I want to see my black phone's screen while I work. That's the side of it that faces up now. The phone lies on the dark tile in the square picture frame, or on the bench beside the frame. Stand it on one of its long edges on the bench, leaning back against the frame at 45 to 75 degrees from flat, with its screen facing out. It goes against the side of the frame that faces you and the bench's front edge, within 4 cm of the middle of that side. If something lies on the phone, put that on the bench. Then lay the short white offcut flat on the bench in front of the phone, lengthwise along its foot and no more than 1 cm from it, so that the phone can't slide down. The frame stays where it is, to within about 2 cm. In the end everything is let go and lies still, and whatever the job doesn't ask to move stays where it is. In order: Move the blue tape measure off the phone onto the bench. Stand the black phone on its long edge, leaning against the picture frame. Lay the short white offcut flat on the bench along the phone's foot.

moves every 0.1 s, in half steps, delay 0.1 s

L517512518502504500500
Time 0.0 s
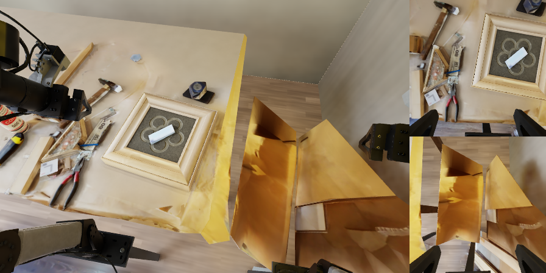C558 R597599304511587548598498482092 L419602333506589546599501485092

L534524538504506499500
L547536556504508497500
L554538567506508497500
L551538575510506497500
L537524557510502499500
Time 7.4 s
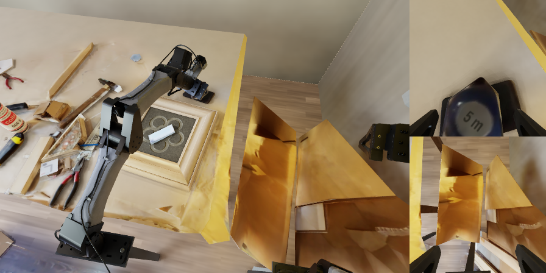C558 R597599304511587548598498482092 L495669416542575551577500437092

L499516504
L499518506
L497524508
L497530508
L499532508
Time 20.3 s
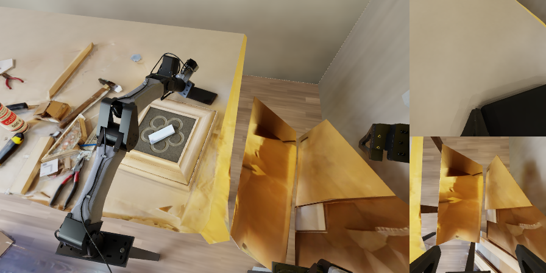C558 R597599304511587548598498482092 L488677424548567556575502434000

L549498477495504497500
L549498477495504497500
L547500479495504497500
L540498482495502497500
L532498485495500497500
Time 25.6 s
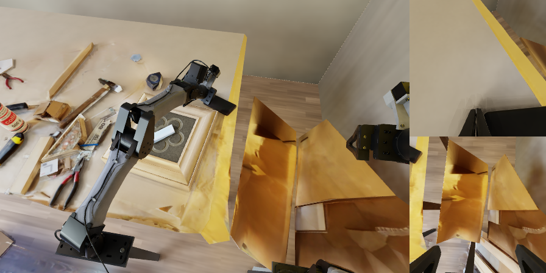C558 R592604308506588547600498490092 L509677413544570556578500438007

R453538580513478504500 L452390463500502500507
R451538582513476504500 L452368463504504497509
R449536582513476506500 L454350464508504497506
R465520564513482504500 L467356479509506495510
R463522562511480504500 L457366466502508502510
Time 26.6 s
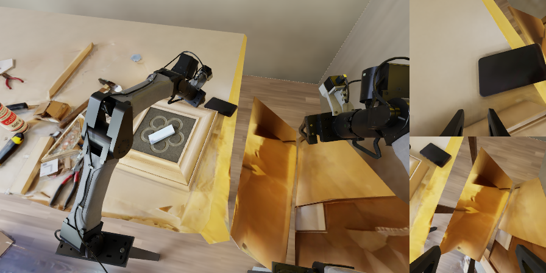C558 R576620331490585551598502517092 L497664394537583541574500433032

R441538577513468506500 L430406448490514518508
R439538578513468506500 L429412444488514518508
R439540578513468506500 L429410446490514518500
R437538578513468506500 L432398447494514517508
R437534578515468506500 L432386451496514517508
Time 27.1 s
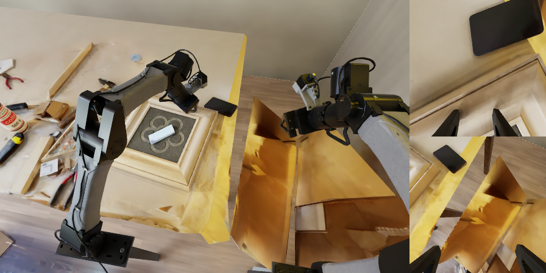C558 R566630344479584551594503533092 L488663382528593524568499426043

R437528578515468506500 L430388452496514517505
R435520582517468506500 L424394452497512519509
R436514586519466507500 L420402447495512521509
R435514584519466507500 L419406445495512521505
R435520582517466508500 L419414443495512521506
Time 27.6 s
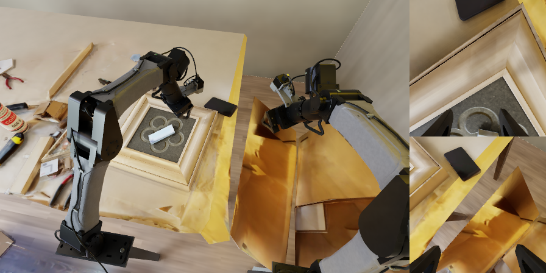C558 R557640356469582548587504549092 L480658372517598510561497420057

R433524579515466508500 L416420439495512521506
R430524577515466508500 L414428436495512521500
R430526575515466508500 L411454430493512521500
R432528575515468508500 L411474430493510519500
R434528572513468508500 L416486433496508517500
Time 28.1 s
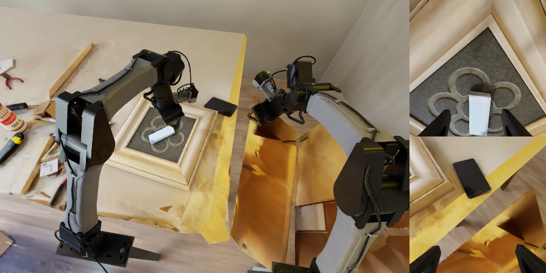C558 R546650371459579545577504564092 L470657358504600497553495416062

R433532568513468508500 L436474461503506510500
R433536566511468508500 L456456492513504504500
R435538556509470507500 L474444516518502497500
R447528538505474507500 L476444518518500497500
R455528523501478506500 L476444514516500498500
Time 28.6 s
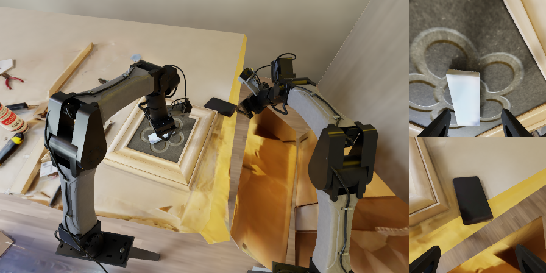C558 R538656384451575544568500574092 L464661351498600491551493414062

R460526516499480506500 L476444514516498498500
R462528516499482506500 L480448513516498496500
R463532509497484505500 L489458508512500496500
R464532503495484505500 L496476501506502499500
R468526501495486505500 L500494498
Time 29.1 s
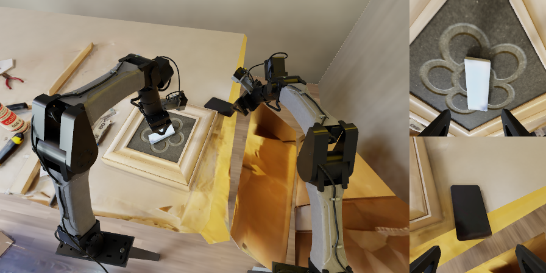C558 R533660389448574543562499578092 L461654353500600498552499415062

R470524500497486505500 L501504496
R471524498495488505500 L501504496
R471524498495488505500 L501504496
R471524498495488505500 L501504496
R475522494495488505500 L501504496
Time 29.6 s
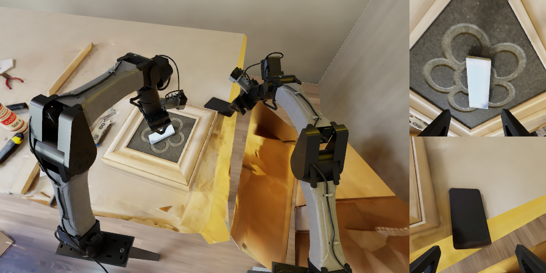C558 R531662392446573542559498580092 L461653354500600499551499414062

R478520489495490505500 L501504496
R480518487495492505500 L502504498
R480516487495492505500 L500504498
R480516487495492505500 L500504498
R480516487495492505500
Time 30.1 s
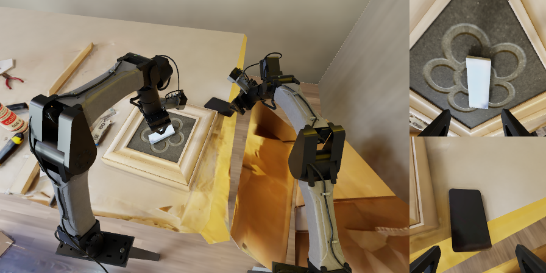C558 R530663393445573541558498581092 L461653354500600499551499414062

R484516488494494503500 L500504498
R489516492494496503500
R495512495
hold
R503492504
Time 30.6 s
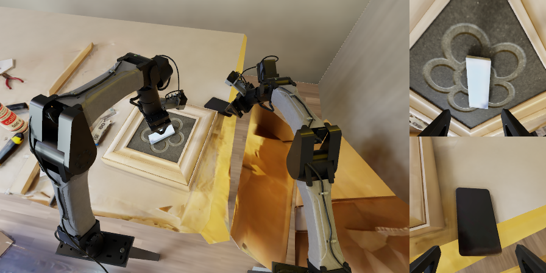C558 R528666391443573537556502583092 L461653353499600499551499414062

R503490506
R503490506
R503496504
R502498502
hold
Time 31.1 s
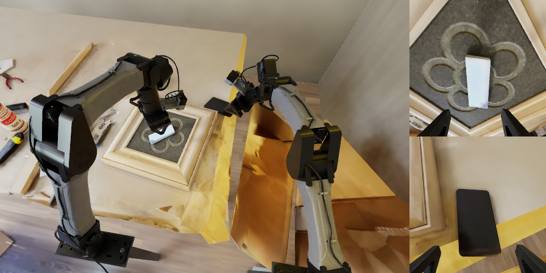C558 R528665391442573537556502583092 L461653353499600499551499414062

hold
hold
hold
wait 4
R497518505502494502500 L498524500500498498493
R493534505502490502500 L498544498500498498493
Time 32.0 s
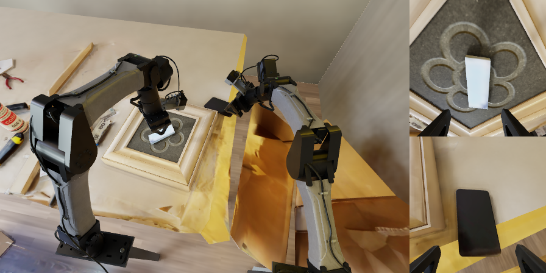C558 R528665391442573537556502583092 L461654353499600498551499414061

R489544508503486504500 L496560499
R487542510503488504500 L501552508
R487532510505490503500 L505540518510500497500
R485520508505490503500 L507532519510500497500
R485512508505492503500 L504528516508500497500
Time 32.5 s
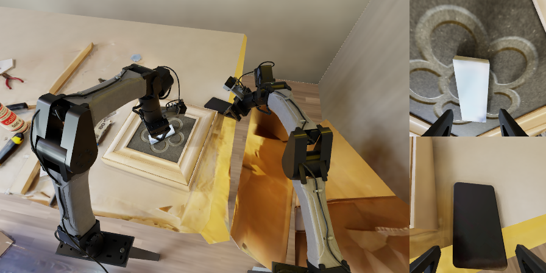C558 R526673392440572534551502586092 L460662351498600495551497414056

R487508508505494503500 L506522515508500497500
R490514499 L504520514506500497500
R488516500 L504520512506500497500
R486520502 L503522510
R488522502 L503524508
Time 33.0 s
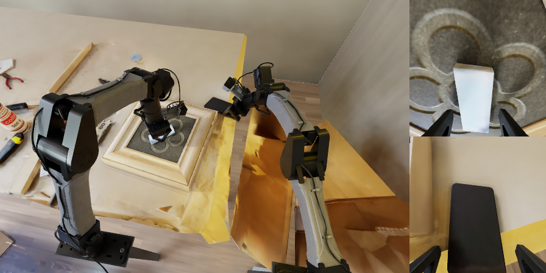C558 R526675393439571534550501587092 L460664352498600496551498414056

R488520504 L503524510
R488508504 L503520510
R486504504505496503500 L503516510
R488504504 L503516510
R488506502 L503516510
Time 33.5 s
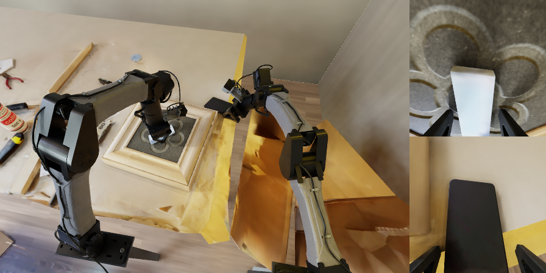C558 R525677393438571534550502587092 L460666352498600496551498414056

R488506502 L503516510
R490508501 L503516510
R490506501 L503516510
R492502501 L503516510
R494502501 L503516510
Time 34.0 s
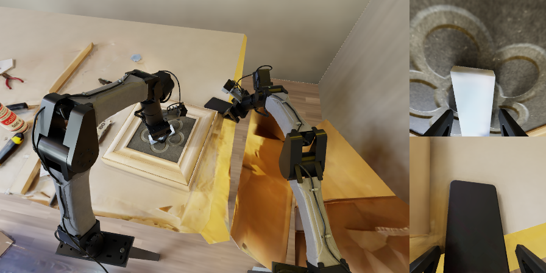C558 R525677393437570533549502587092 L460666352498600496551498414056

R496502501 L503516510
L503516510
L503516510
L503514510
L503516510
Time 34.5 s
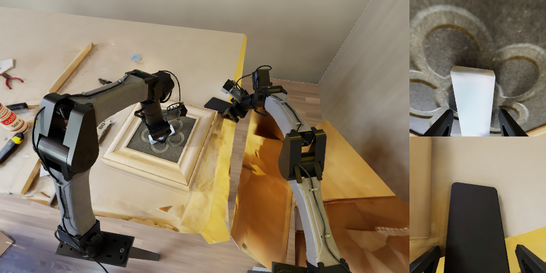C558 R524677393437570534548501588092 L460666352498600496551498414056

R499502496498500498463 L503514510506500497464
R499500494498500498463 L503512510504500497464
R508474489498500498480 L503484504502500498482
R518448487498502498485 L503458504502500498488
R530410467498502498485 L480430491502502498488
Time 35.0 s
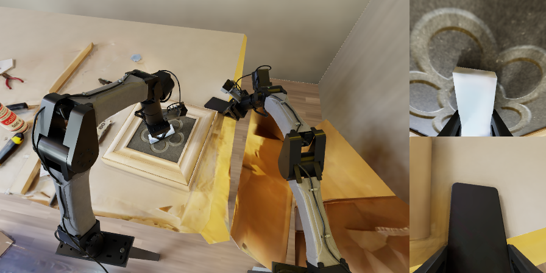C558 R524677393437570534548501588070 L460665352498600497551499414034

R539372448498502498485 L459410480502504498488
R537354434 L432426461502506498490
R525360462510502501490 L443436472505506495490
R519358465518502501490 L440458464505508495490
R507364452517498506490 L440478460504510497490
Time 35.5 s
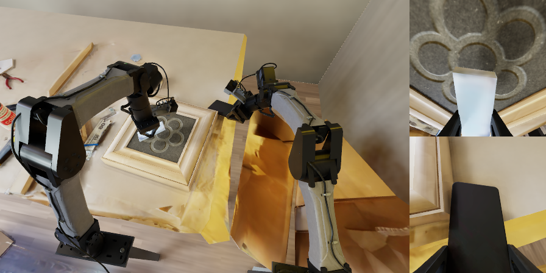C558 R527669384440574530549505587070 L452657349498600497551498414034

R504384459515498506490 L451486467504510497490
R480388444517494506490 L446482476509510495490
R453396428519490505490 L442482478513512494490
R436400418525490504490 L431486470513512494490
R446406449527492504490 L452484487515510494490
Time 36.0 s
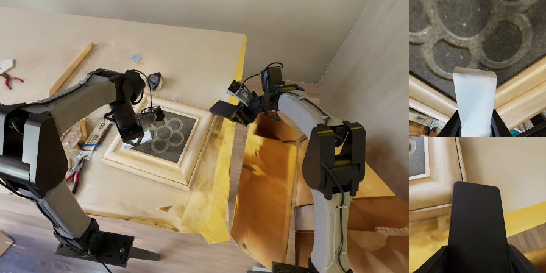C558 R527662374442575532549501587070 L440658340497600491548494413034

R450414465533496501490 L452484491515512494490
R458416478538502498490 L448490487515514494490
R457416468542506496490 L432494476513514494490
R468408487538506500490 L449488485516512496490
R457408484540504500490 L452488487518514495490
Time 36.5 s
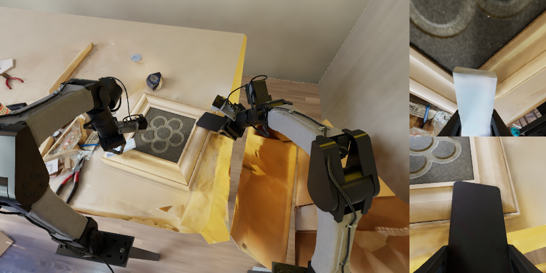C558 R513661358442575532540492591070 L426658333498600491546493411034

R457412484543506502490 L449492483516514496490
R457418472542508500490 L431496474514514496490
R463412485539508502490 L447492485514512498490
R460410488541508504490 L449492485516514498490
R462410487543510504490 L445494482516516498490
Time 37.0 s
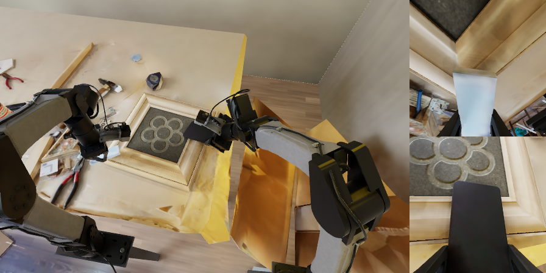C558 R504661349444574537535481591070 L417659328499600492542493410034

R456412474543510504490 L429498472514514498490
R463410485539508506490 L447494483514514498490
R460412486539508506490 L451496485514516500490
R462410489542512508490 L447498481514518500490
R457410480543512506490 L431500470512516500490
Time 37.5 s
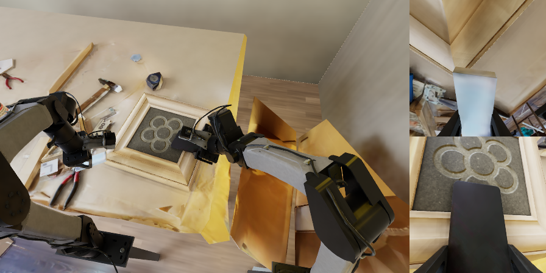C558 R494660339447572545530467589070 L404660321501600493538493408034

R463410485538510509490 L446496479512514500490
R461416481538510509490 L473494496512514502490
R463418481538512509490 L493492505512512502490
R456414476542512510490 L499492506512508502490
R465416485536512513490 L499492506512506502490
